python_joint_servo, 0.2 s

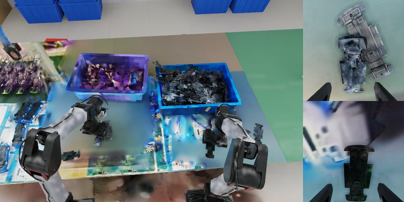R joints -16 89 52 -51 0 0, 245 -374 31, 2 1 -100, -28 -96 -1, 69. L joints -18 109 77 -56 1 -1, 337 204 39, 2 -2 -100, -29 -96 1, 68. Camera -86 -49 932, 56 -4 -83, -7 -100 -1
right.servo_j([-0.281, 1.558, 0.906, -0.889, -0.002, 0.004])
right.gripper.move(0.069)
left.servo_j([-0.307, 1.906, 1.349, -0.977, 0.021, -0.019])
left.gripper.move(0.068)

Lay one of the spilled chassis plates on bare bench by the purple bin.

right.servo_j([-0.285, 1.566, 0.898, -0.892, 0.012, 0.026])
right.gripper.move(0.068)
left.servo_j([-0.312, 1.933, 1.356, -0.974, 0.014, -0.033])
left.gripper.move(0.067)
